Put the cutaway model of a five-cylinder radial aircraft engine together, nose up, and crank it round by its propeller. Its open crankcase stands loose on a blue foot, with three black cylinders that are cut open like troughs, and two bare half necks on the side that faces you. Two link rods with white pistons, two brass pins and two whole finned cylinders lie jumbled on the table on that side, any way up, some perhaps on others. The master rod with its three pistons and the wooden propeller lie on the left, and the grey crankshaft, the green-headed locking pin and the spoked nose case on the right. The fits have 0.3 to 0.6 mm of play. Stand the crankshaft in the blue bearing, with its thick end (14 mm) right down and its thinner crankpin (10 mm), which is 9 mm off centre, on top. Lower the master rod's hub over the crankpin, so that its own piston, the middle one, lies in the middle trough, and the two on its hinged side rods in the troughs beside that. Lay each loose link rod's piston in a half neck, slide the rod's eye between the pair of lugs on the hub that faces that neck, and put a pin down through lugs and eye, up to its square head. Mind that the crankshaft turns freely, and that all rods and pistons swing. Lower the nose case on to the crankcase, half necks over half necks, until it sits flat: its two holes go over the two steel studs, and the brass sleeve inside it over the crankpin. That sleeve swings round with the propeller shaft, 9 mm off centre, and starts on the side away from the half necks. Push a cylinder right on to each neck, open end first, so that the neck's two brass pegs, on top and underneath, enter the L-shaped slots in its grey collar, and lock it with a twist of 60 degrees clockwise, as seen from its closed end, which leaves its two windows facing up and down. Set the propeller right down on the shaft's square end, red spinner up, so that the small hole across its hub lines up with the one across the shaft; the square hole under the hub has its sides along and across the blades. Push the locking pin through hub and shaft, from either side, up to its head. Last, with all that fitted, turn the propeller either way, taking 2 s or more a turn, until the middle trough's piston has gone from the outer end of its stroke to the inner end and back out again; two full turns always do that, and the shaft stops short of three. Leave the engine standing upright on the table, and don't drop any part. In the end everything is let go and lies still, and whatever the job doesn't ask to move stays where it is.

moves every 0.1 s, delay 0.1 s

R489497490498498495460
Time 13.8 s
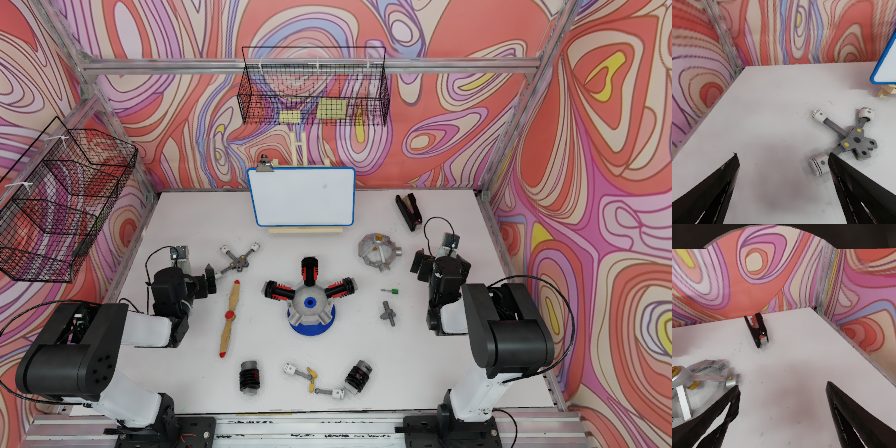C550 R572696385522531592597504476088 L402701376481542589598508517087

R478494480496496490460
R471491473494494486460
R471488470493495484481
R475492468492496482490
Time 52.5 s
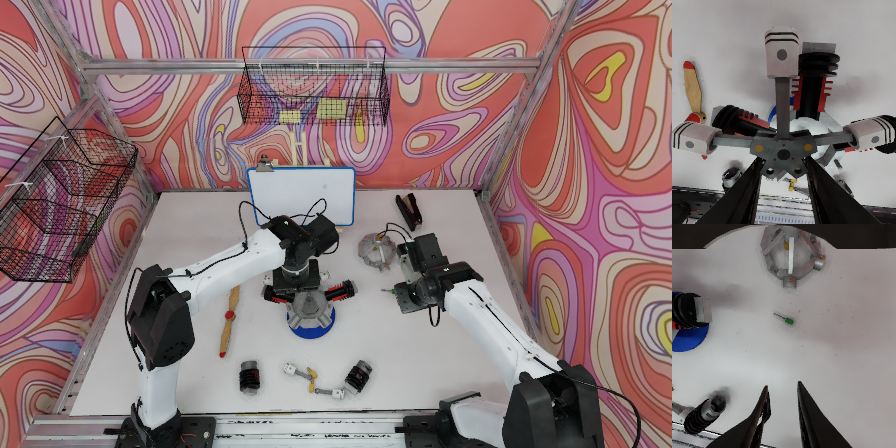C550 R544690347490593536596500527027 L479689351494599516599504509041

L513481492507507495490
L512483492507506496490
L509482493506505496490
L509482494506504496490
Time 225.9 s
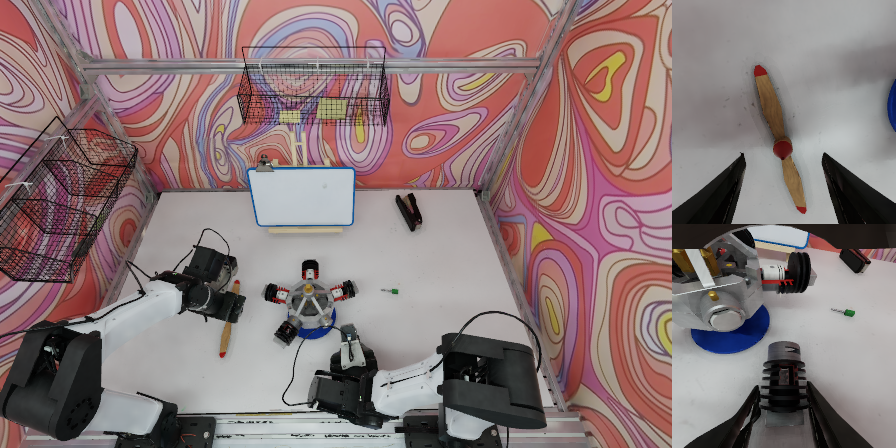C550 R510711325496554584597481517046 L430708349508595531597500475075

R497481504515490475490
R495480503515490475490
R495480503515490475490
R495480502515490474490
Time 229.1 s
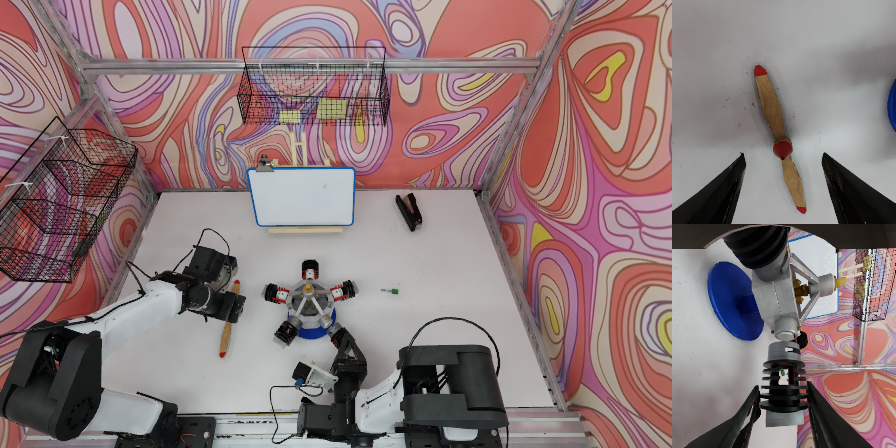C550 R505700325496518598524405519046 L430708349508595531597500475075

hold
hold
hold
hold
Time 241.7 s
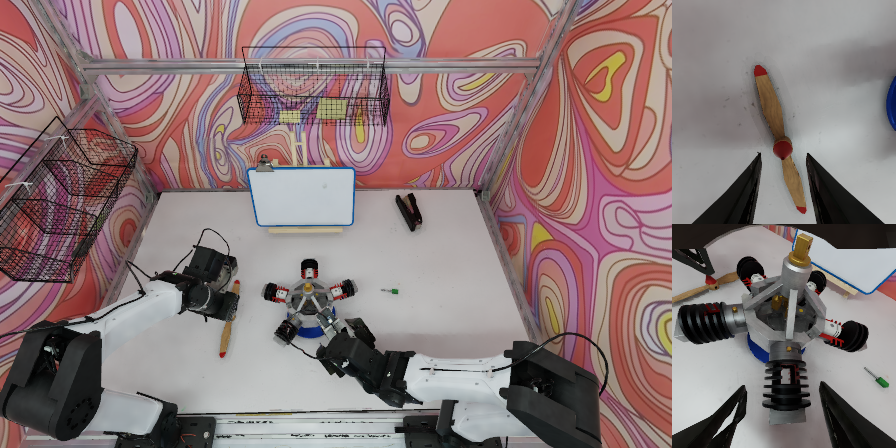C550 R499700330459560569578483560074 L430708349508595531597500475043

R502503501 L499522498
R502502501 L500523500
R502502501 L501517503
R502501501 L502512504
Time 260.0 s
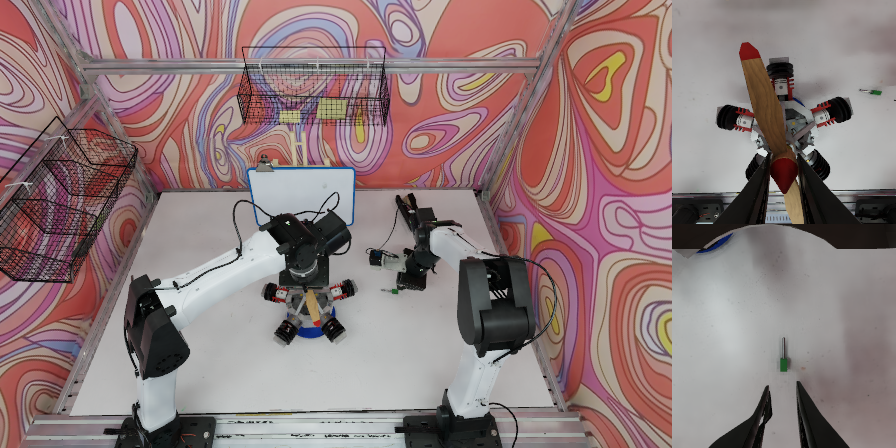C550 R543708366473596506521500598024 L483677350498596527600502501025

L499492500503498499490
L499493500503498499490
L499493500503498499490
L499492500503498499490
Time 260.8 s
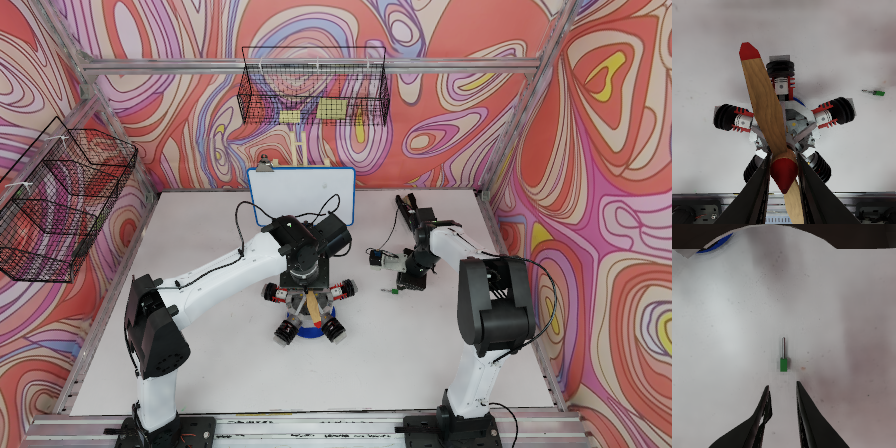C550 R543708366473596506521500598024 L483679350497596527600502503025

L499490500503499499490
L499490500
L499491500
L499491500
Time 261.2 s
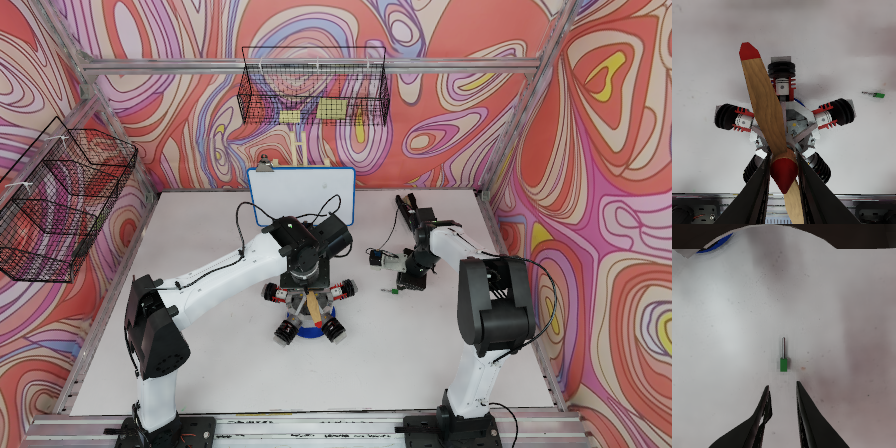C550 R543708366473596506521500598024 L483678350497596529600502503025

L499493500
L499496500
hold
hold
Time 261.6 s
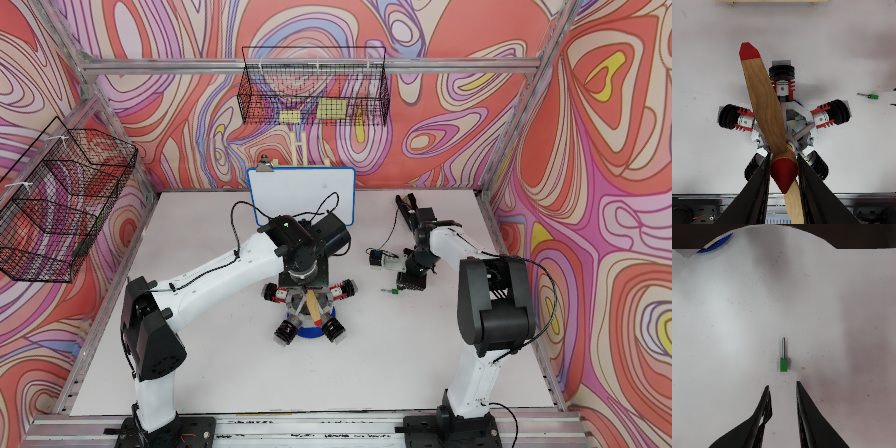C550 R543708366473596506521500598024 L483676350498595530600501504025

hold
L501500500500502501490
hold
L502500500500504501490
L502501500500505502490
L502502500499505502490
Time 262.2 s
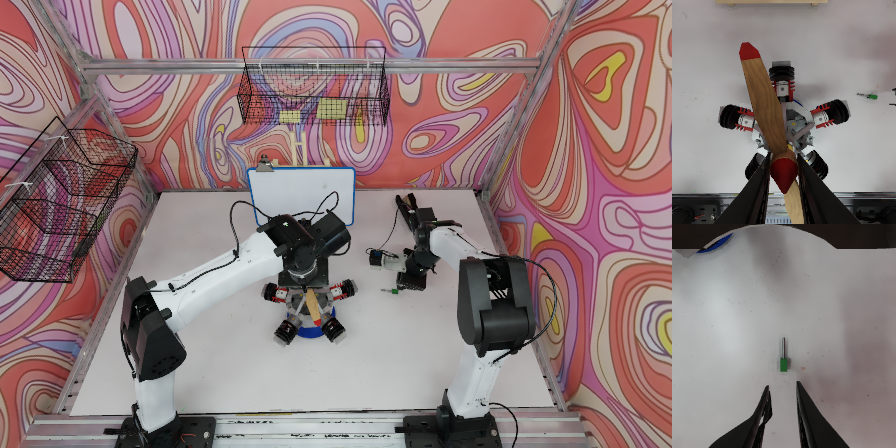C550 R543708366473596506521500598024 L483675350498595530600501502025

L502502500499504501490
L501503500499503501490
L501505499
L501505499
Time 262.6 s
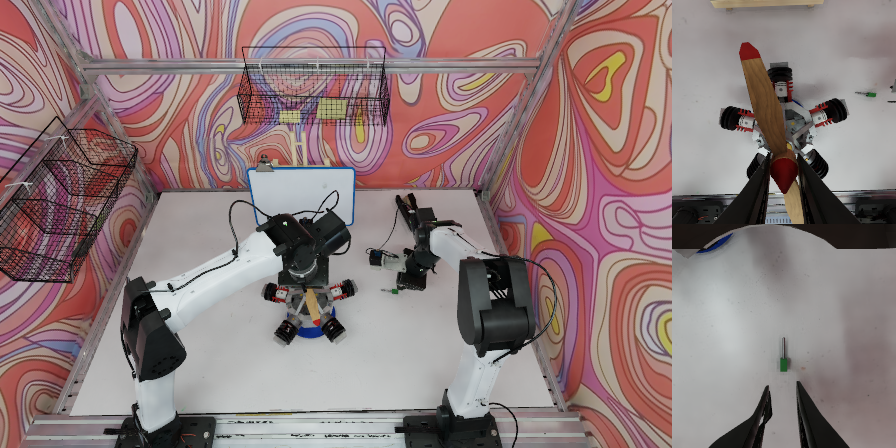C550 R543708366473596506521500598024 L483675350498595530600502500025

L501505499
L501504499
L501504499
L501504499
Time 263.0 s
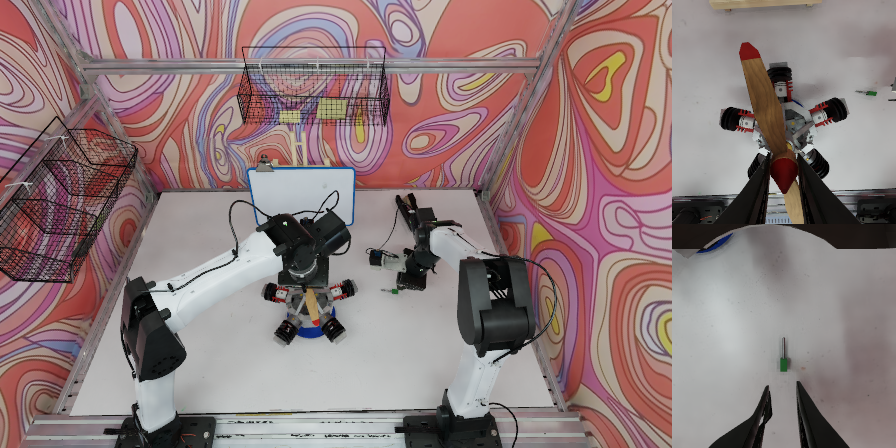C550 R543708366473596506521500598024 L483675350498595531600502499025

L501504499
L501504500
L501504499
L501504499
L501503500
hold
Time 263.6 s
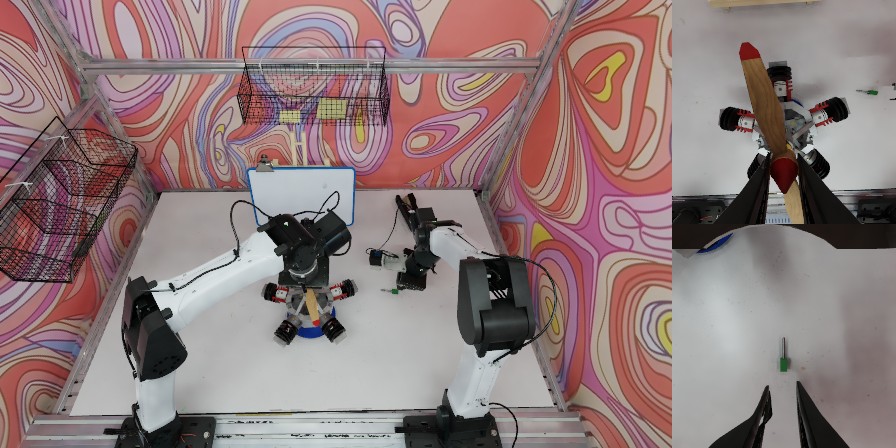C550 R543708366473596506521500598024 L483676350498595530600502499025

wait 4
L500501500
L500502500
L500503500500500501490
L500504500
L500505500
L500506500499500502490
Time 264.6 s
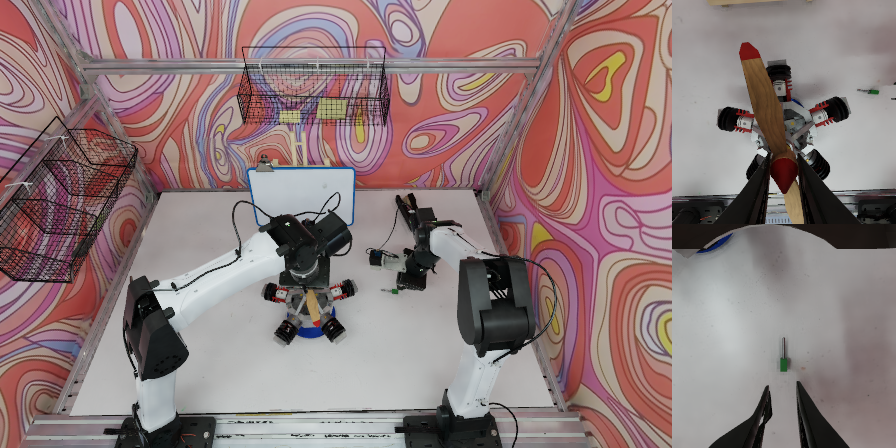C550 R543708366473596506521500598024 L484676350498596529600503499025

L499505500
L499504500
L499503500
L499503500
L499503500
L499503500
L499503500
L499503500
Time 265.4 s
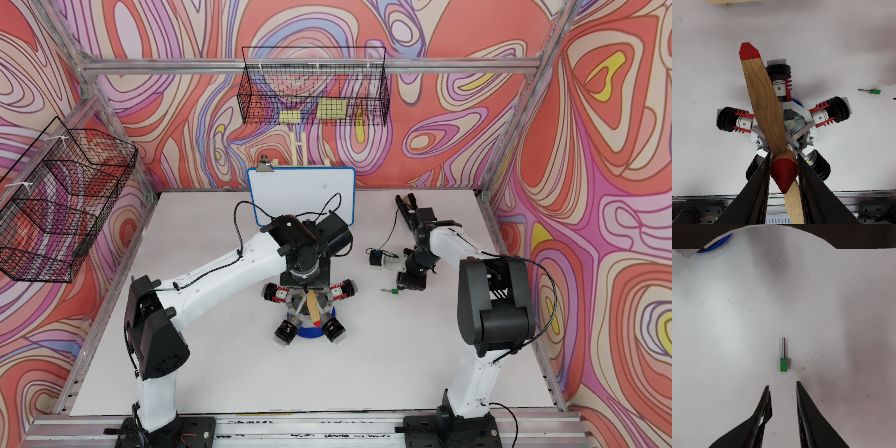C550 R543708366473596506521500598024 L484677350498596529600503499025

L499503500
L499503500
L499503500
L500503500
L499503500
L499500501
L498497502500499500490
L498494501
L498492500
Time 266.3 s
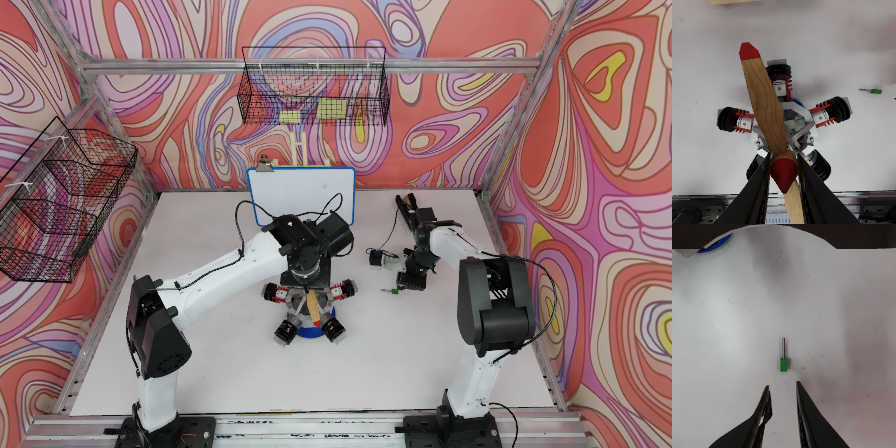C550 R543708366473596506521500598024 L484677350497596529600504498025

L499492500
L499491500501499497490
L499492500502499497490
L499493500502499497490
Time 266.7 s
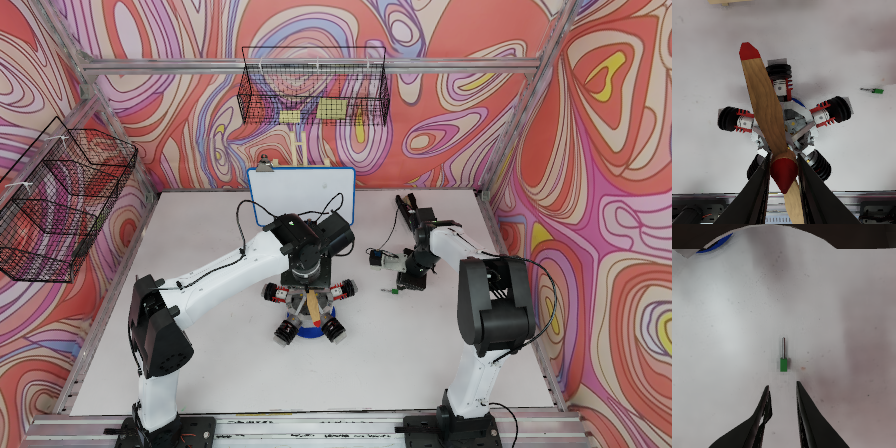C550 R543708366473596506521500598024 L484677350496596529600504498025

L499494499501499497490
L498495499501500497490
L498496499501500497490
L498497499501499497490
L498497499
L498497499
L498497499
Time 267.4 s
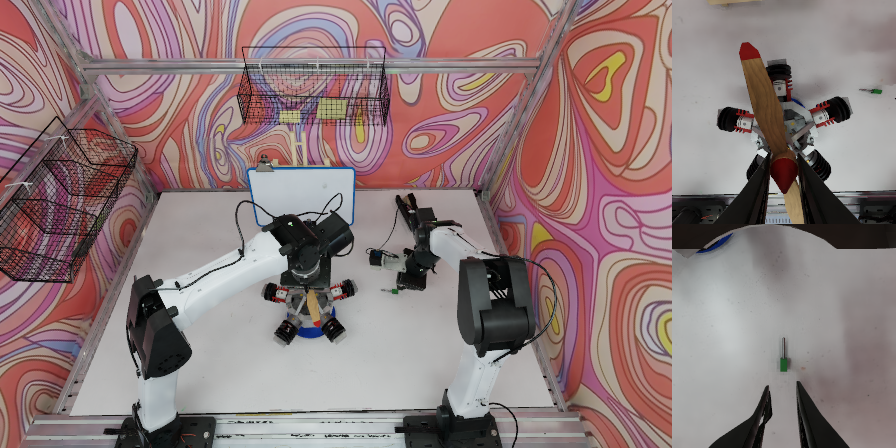C550 R543708366473596506521500598024 L484677350497596529600504498025

L498497499
L498497499
L498497499
L498497499
L499497499
L499497499
L499497499
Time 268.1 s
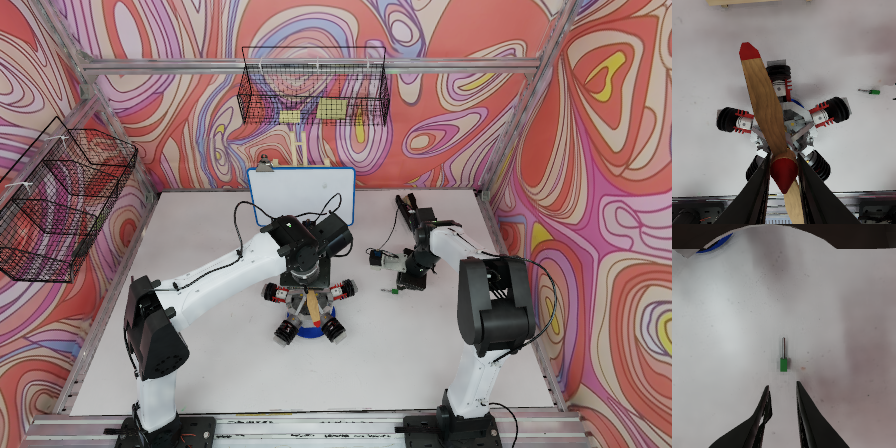C550 R543708366473596506521500598024 L484677350498595530600503498025

L499497499
L499497499
L499497499
L499498499
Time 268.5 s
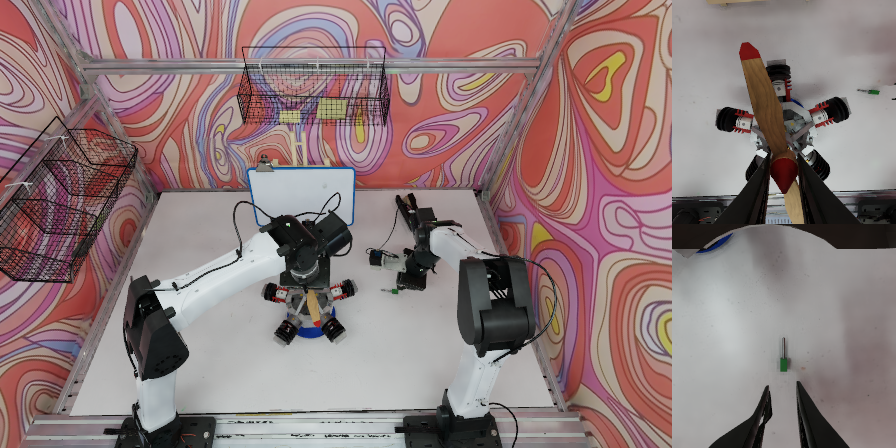C550 R543708366473596506521500598024 L484677350498596529600502499025

L499498499
L500495500
L500493500
L500490500
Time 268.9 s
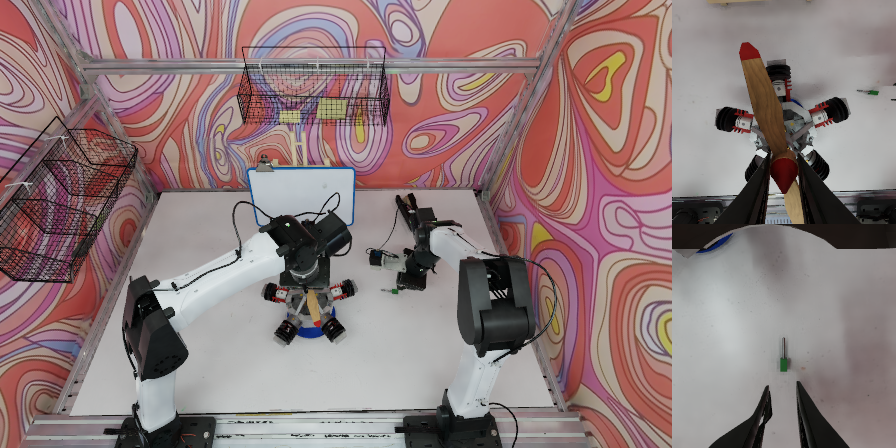C550 R543708366473596506521500598024 L484677350499596529600502499025

L500488500
L501488501
L502489503
L503491504503500499490
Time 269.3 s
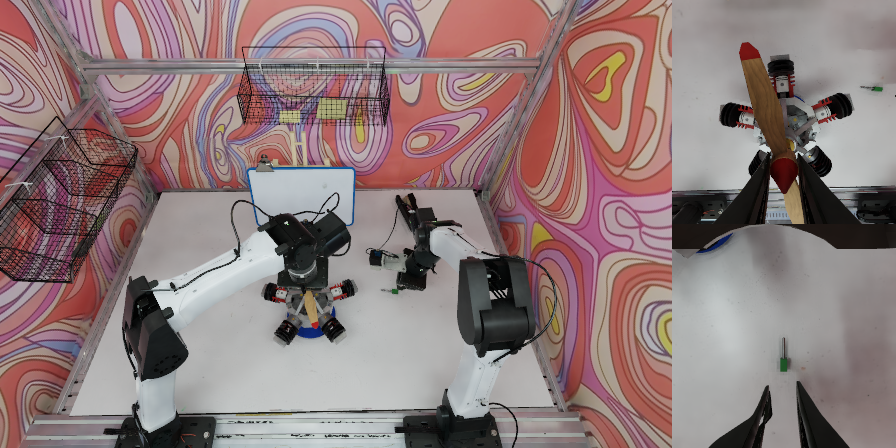C550 R543708366473596506521500598024 L483676349497596527600503499025

L503491505503500498490
L503491505503500498490
L503491505503500498490
L503492505504500498490
L504493505504500498490
L503494505503500499490
L502496504503500499490
L503497504503500499490
L502498504503500499490
L502499504503500499490
L502500504503500499490
L501500503
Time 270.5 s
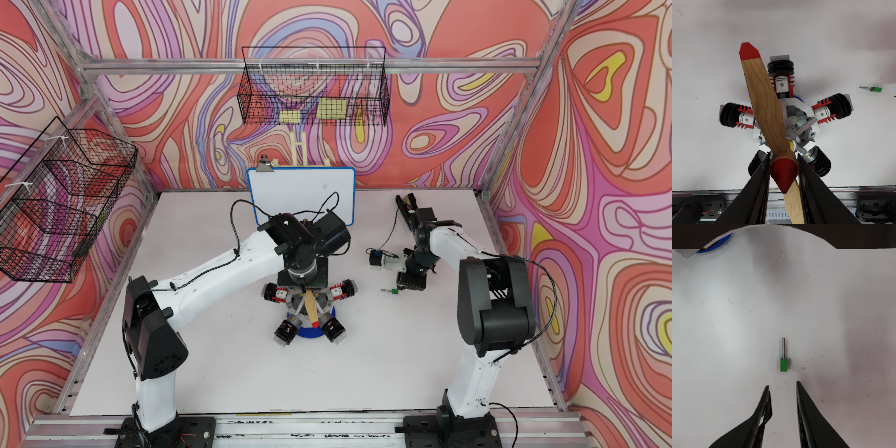C550 R543708366473596506521500598024 L483676349498596527600502499025

L501500503
L501499502
L501498502
L500498502
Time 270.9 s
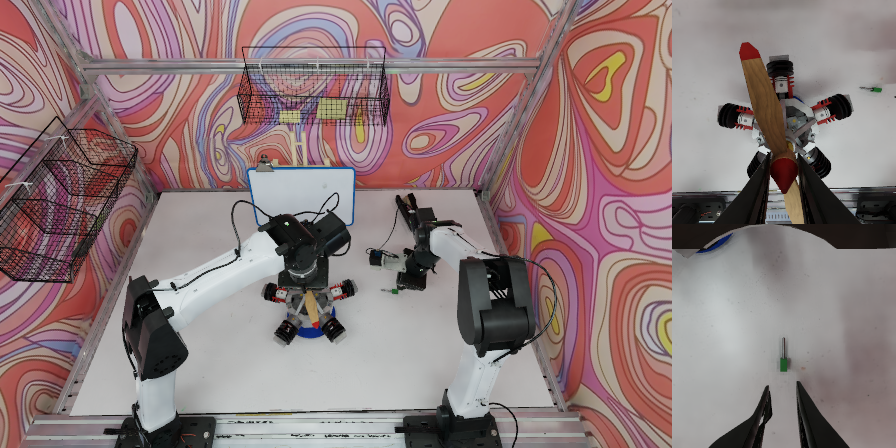C550 R543708366473596506521500598024 L483677349498596527600502500025

L500498502
L500498502
L500498502
L500498501
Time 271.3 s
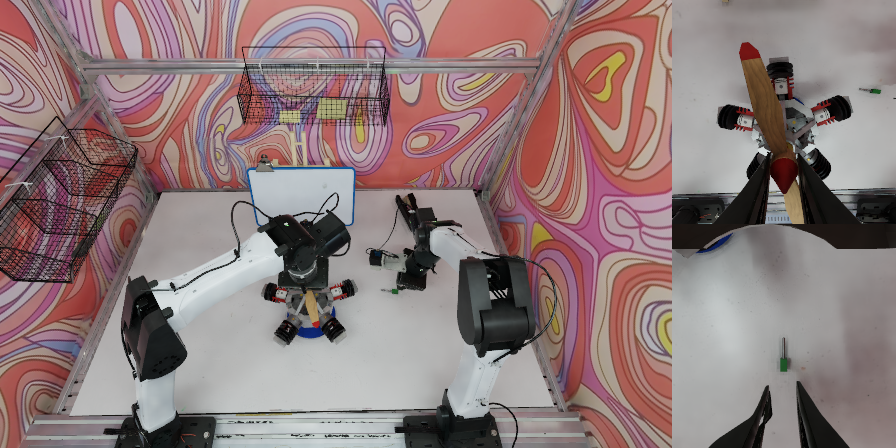C550 R543708366473596506521500598024 L483676350498596529600502500025

L500498500
L500498500
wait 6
L500499499
L501498498500501500490
L501498498
L502498498500502500490
L502499499
L502499499
L502499499
L502499499
L502499499
L502499499
hold
hold
hold
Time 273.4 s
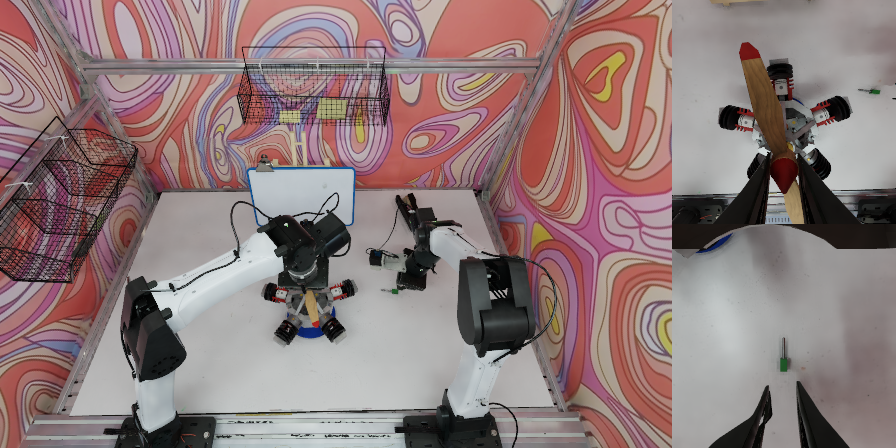C550 R543708366473596506521500598024 L483676350498596529600502499025

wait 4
L500501500
L500502501
L500503501
L500504501499500501490
L501505501
L501506501
L500507501
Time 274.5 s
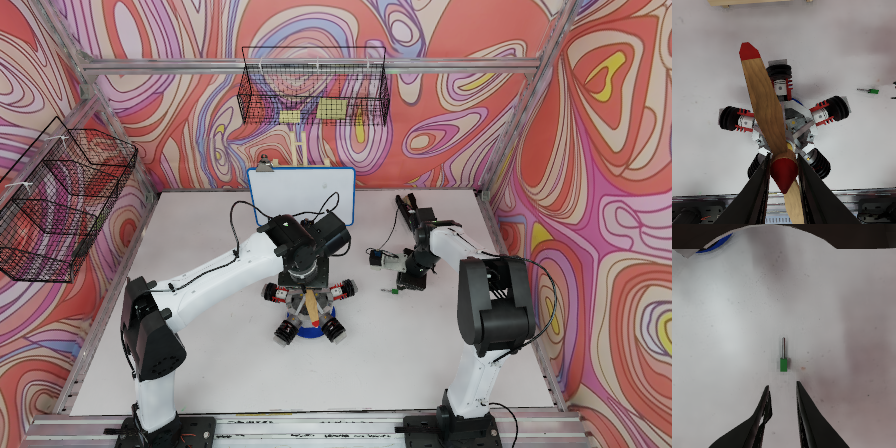C550 R543708366473596506521500598024 L483676350499595530600502498025

L500508501
L501508501
L501508501
L500508501
L501508501
L501508501
L500508501
L500508500
L499508500
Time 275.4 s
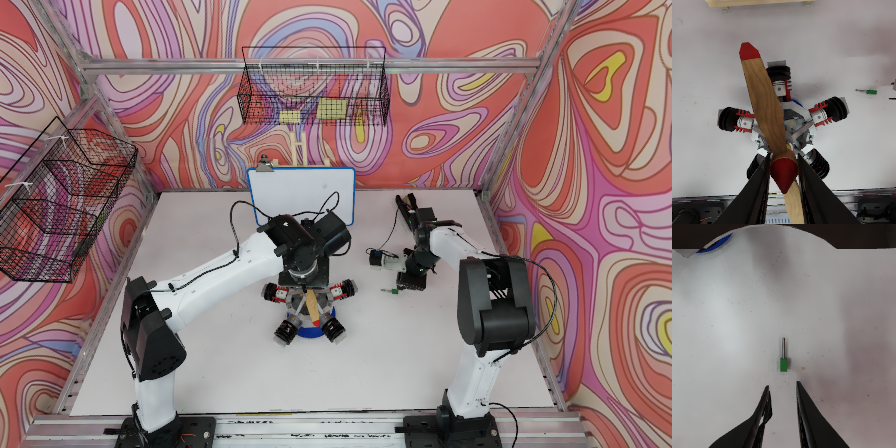C550 R543708366473596506521500598024 L484676350499595530600502498025

L499508499498500502490
L499506499
L500503499
L500503499
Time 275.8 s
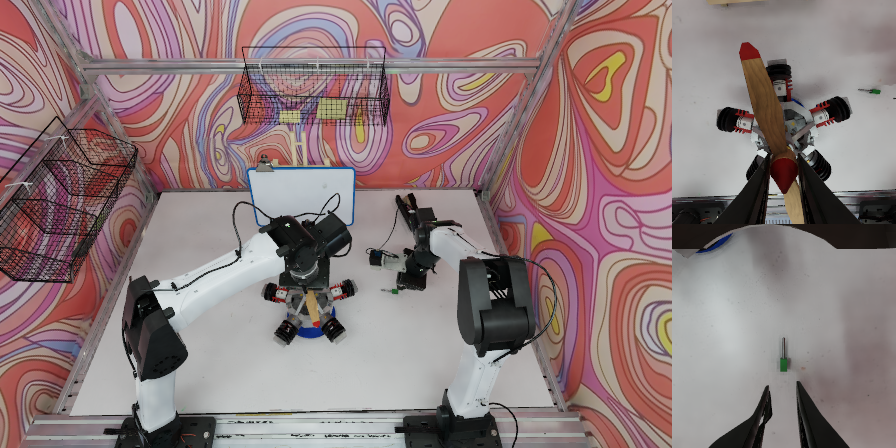C550 R543708366473596506521500598024 L483677350497596529600503498025

L500503499
L500502499
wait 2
L500496500
L500496500
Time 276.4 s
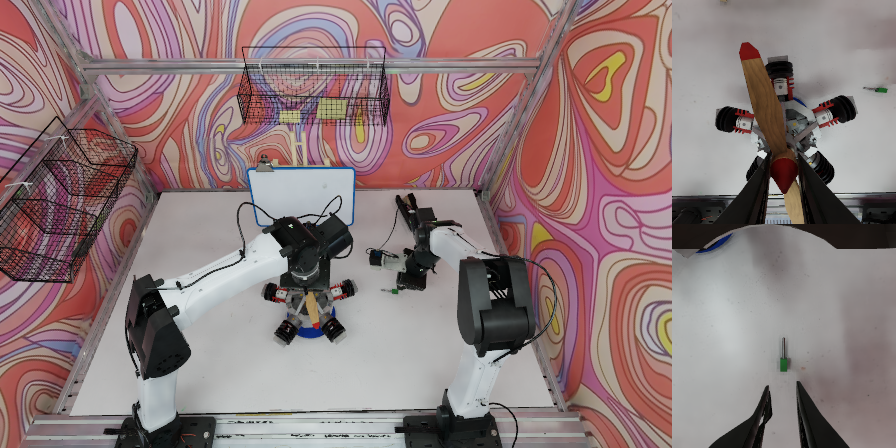C550 R543708366473596506521500598024 L483679350496596528600504498025

L500496500
L501496499
L500499499501499498490
L499501500501499497490
L499502500501499497490
L499501500
L500501499
L500502499
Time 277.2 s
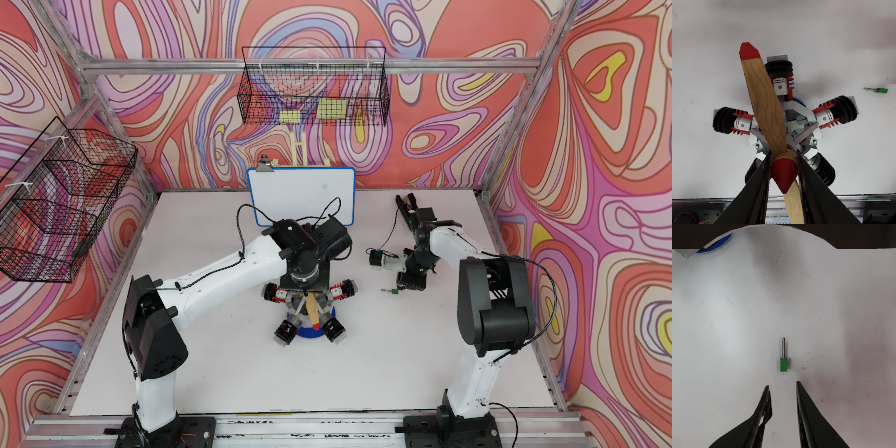C550 R543708366473596506521500598024 L483680350497596529600503498025

L500502498
L500502498
L500502499
hold
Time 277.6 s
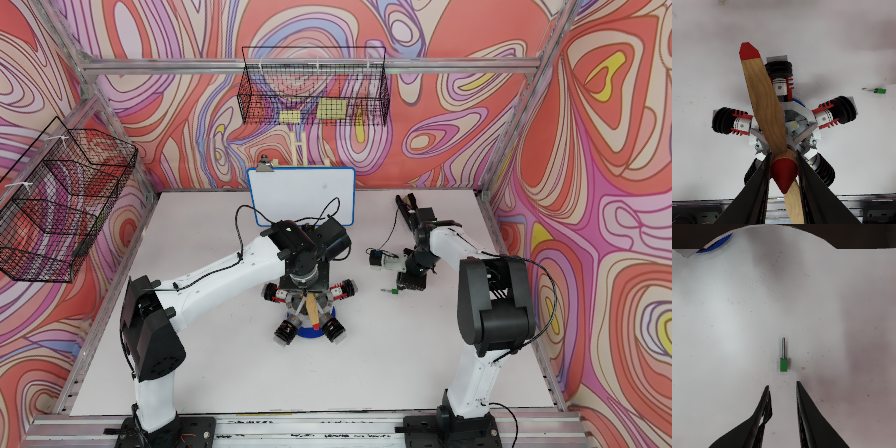C550 R543708366473596506521500598024 L483680350498596530600503498025

L500502499
hold
hold
hold
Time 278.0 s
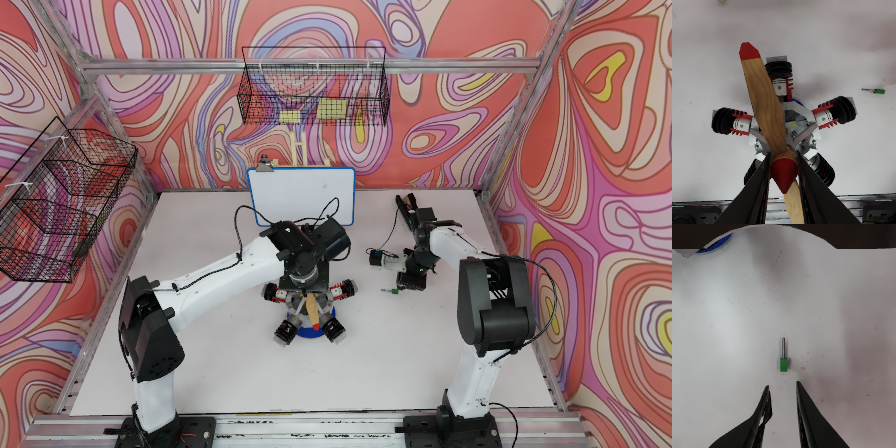C550 R543708366473596506521500598024 L483680350499595530600502498025

hold
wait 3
R498510500500499500500 L501501498500500500514
R497520500 L501501498500500500512
R497526499 L501500498500500500511
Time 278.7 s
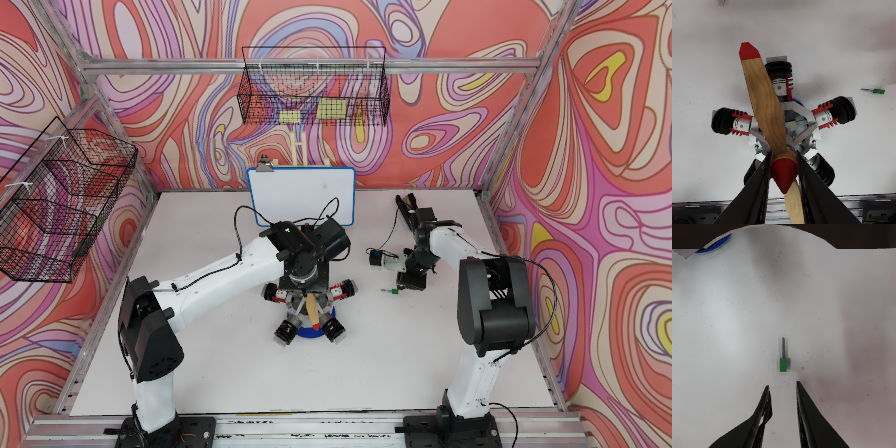C550 R543709367473596506521499598024 L483681349499596528600502498037

R499527498 L500496502
R499520500 L501488503
R498513502 L500482503503499501500
R498509502 L500477502503499501500
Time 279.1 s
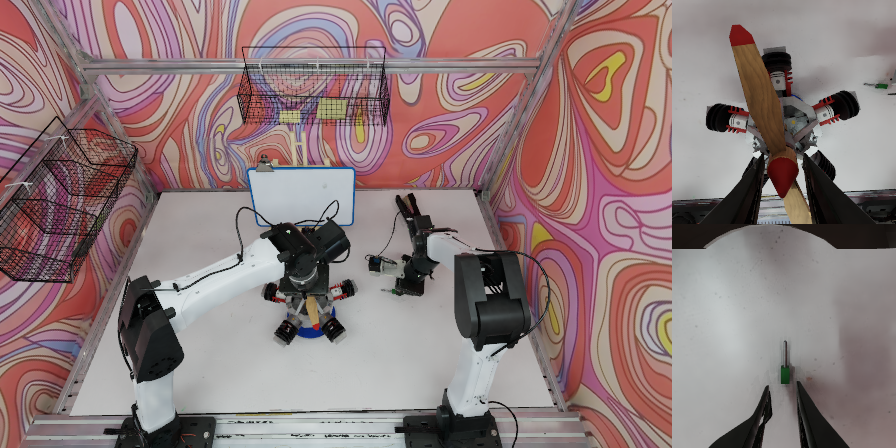C550 R543715366473596505521501598024 L483681349499596527600501498037

R499508500 L500474502503499500500
R499508498 L499479501503499501500
R499508497 L498483500502500502500
R499507497 L499484500502500502500
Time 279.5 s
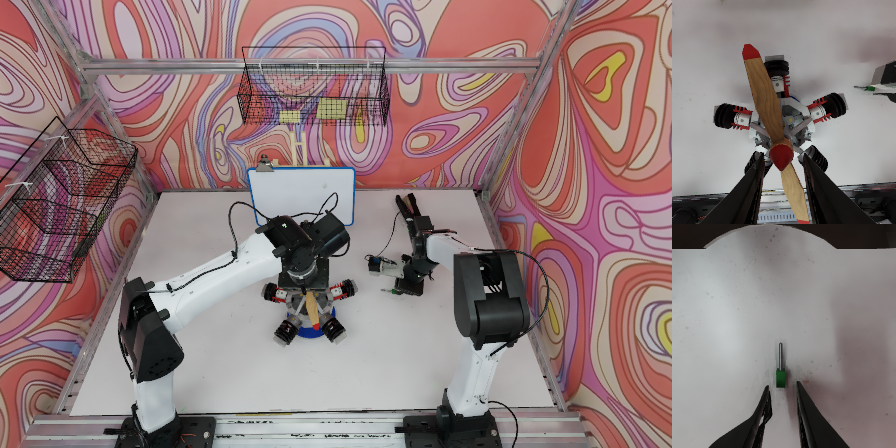C550 R543716367473596507521499598024 L484675348500596528600500498037

R499507497 L500483501502500502500
R499507497 L500484502502499502500
R499507496 L500486501502499502500
R499506497 L499490501502499502500
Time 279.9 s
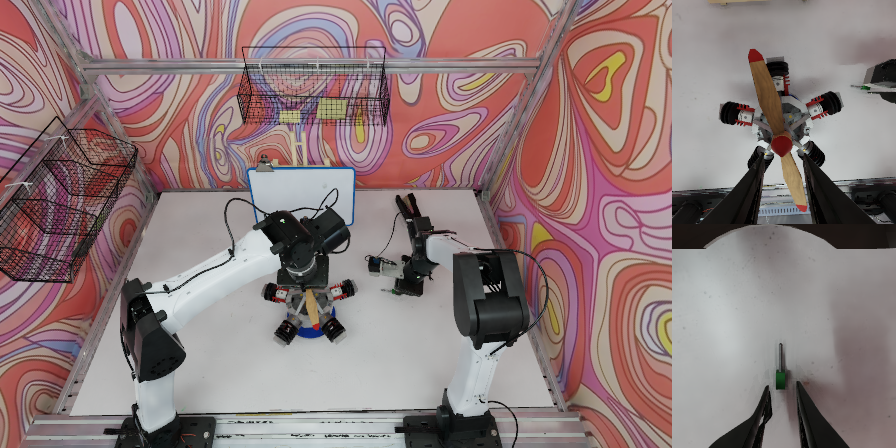C550 R543717366473596506521500598024 L484672348500596528600500498037

R499503498 L499493501502500502500
L499494502503500502500
L500494503503500501500
L500494503503500501500
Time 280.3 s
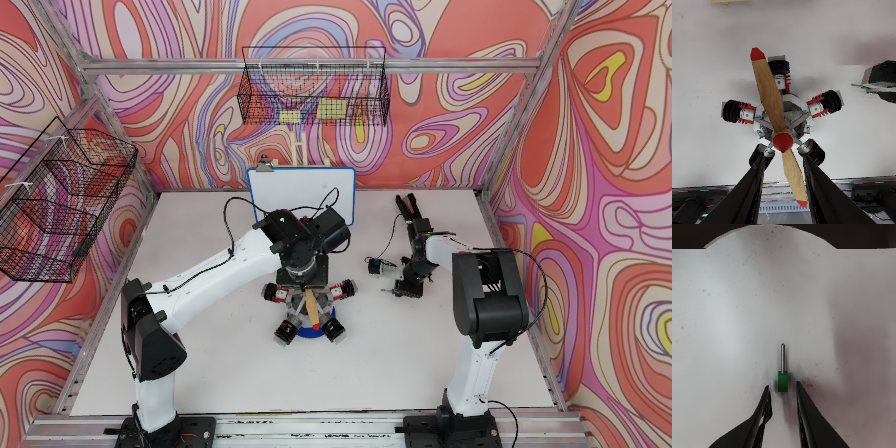C550 R543718366473596506521500598024 L484671348500596527600501498037

L500494503503500501500
L500494504503499501500
L499495504503499501500
L498497504
L498500502
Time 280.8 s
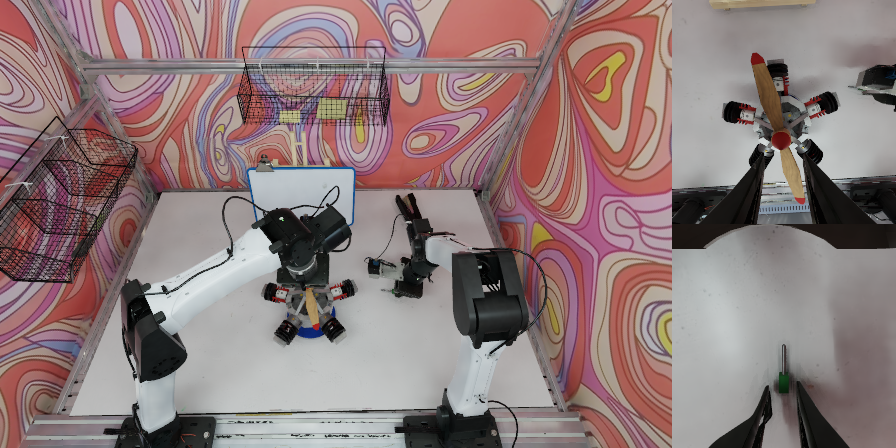C550 R543718366473596506521500598024 L484670348500596529600501498037

hold
hold
hold
hold
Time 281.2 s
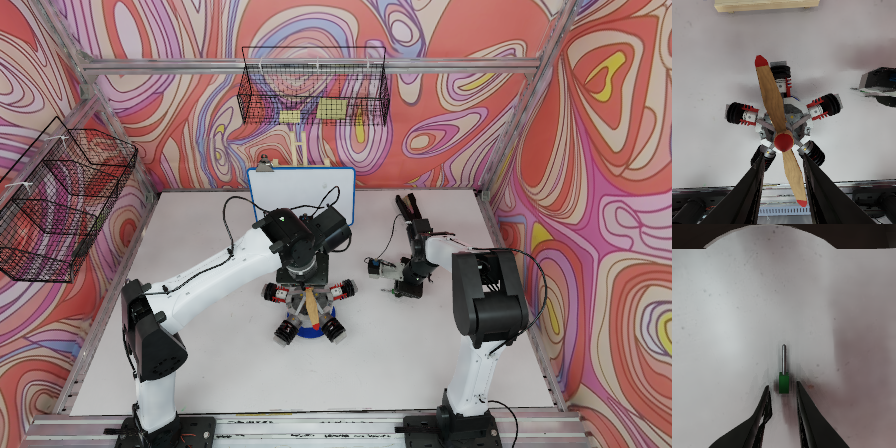C550 R543718366473596506521500598024 L483670348499595530600502499037

hold
R500500500500499500476
R500500500500499500476
R500500500500500500491
R500500500500500500492
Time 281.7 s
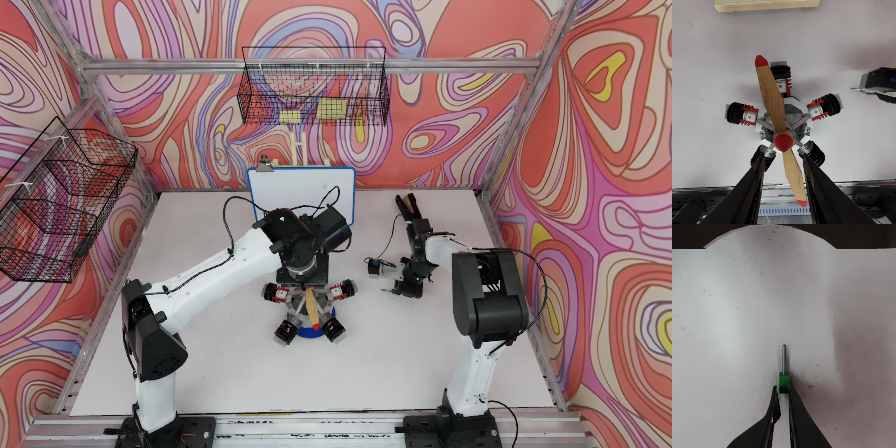C550 R543718366473596506521500598009 L483670348499595530600502499037

R500500500500500500492
R500500500500500500492
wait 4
R500495500 L486495500500497498500
R500491500 L472490501500493496500
R500487500 L460485500501490494500
R500487501 L467483500501491494500
R499479501501499500492 L466484499502491492500
R497470502503499501492 L465492497501490492500
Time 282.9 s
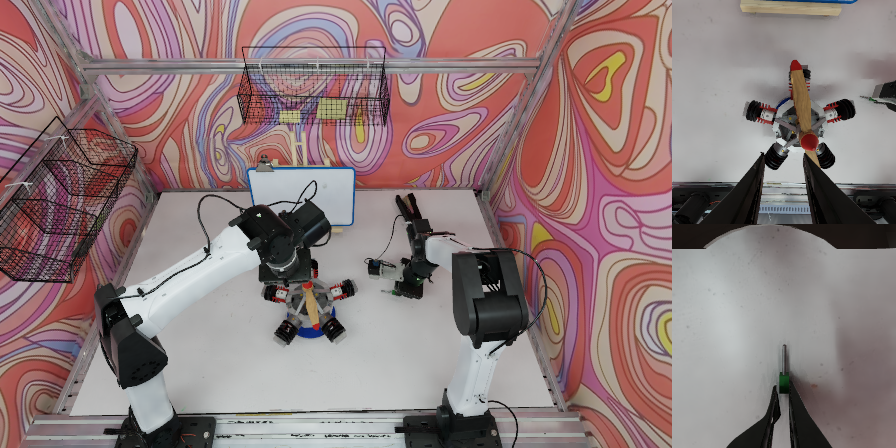C550 R543717365473596503521503598009 L471667349499595531600498509037

R496466503504498501492 L462499495500490493500
R489457502507496501492 L462504498501489491500
R482451500510494501492 L465511498502490490500
R478448497511492500492 L466518498502491490500
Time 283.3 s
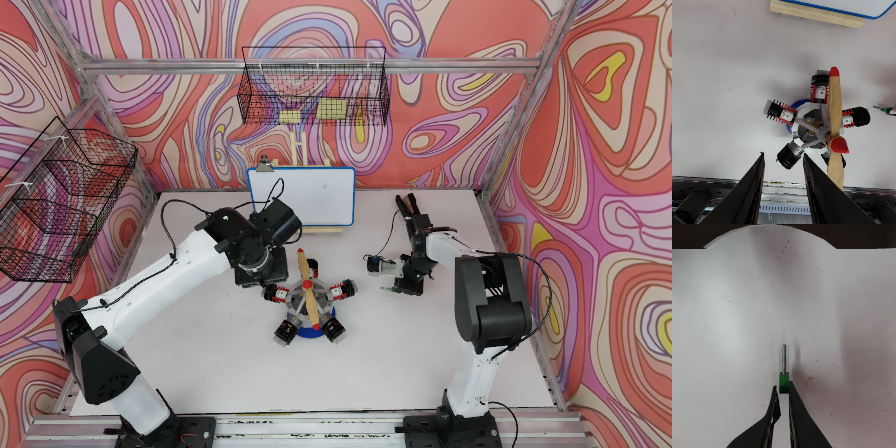C550 R540710364473596506518499598009 L459669348499595530598494519037

R475448495513491500492 L468519500503491490500
R474451495514491500492 L470519502504491490500
R473454494514491500492 L470519503505491490500
R473455493514491501492 L470520503505492490500
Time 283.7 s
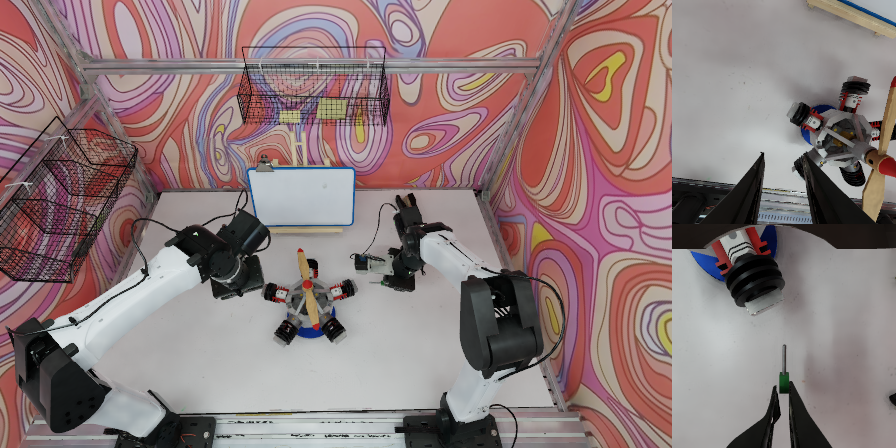C550 R529696361470594515504486599009 L445678346501595531593488533037

R474456494514492501492 L470520503505492490500
R474456494515492502492 L471520504505493490500
R473458495516492503492 L471521504505494490500
R472460496516492504492 L471522504505495491500
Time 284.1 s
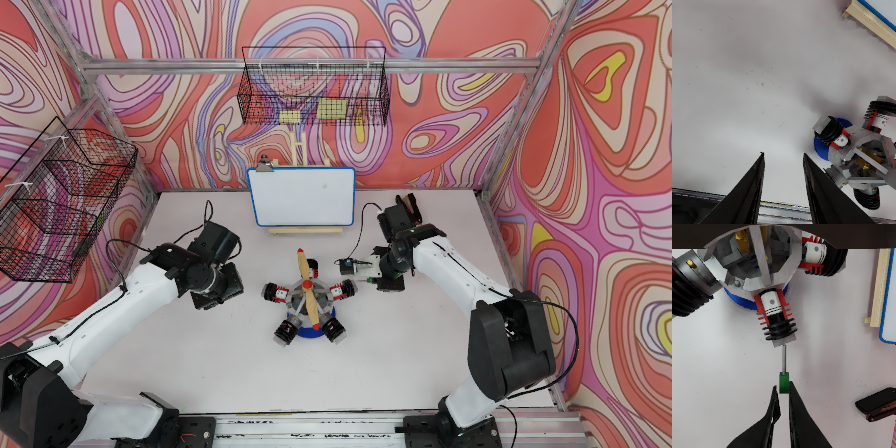C550 R521688358467592520494477597009 L434685346503595532588482544037

R472462498517493504492 L472522503505495491500
R471473498517493505492 L485513503505499493500
R472481500517494506492 L496504504505502494500
R476488500515495506492 L504498505505504496500
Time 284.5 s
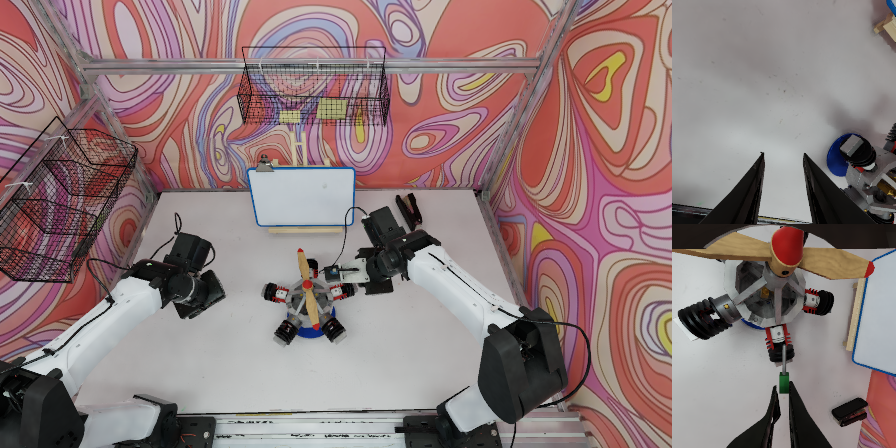C550 R511682354462588527483465592009 L426691346505594533583478551037

R483489504512498505492 L505498503504504497500
R485486507512499505492 L504499500503503498500
R486485508511500506492 L503499499503503498500
R487485506510500505492 L502499499502502498500
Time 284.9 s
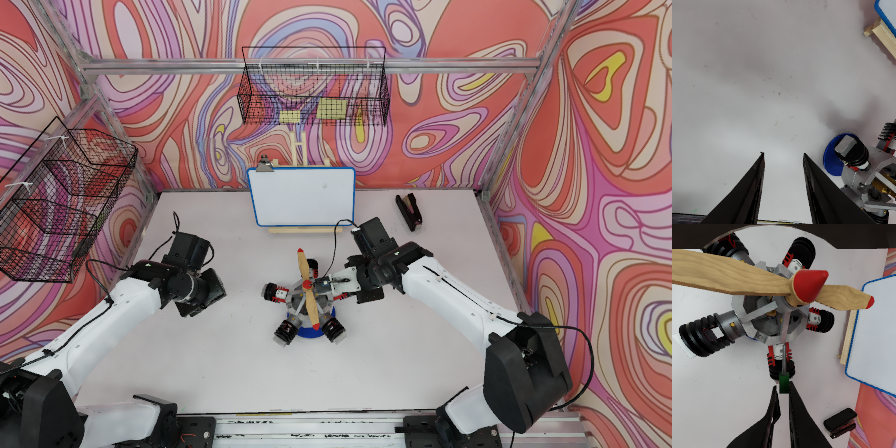C550 R506684352458586530479459589009 L427691347508593536584475548037

R491485506509501505492
R492485507508501505492
R492486506508502504492
R493485506507502504492
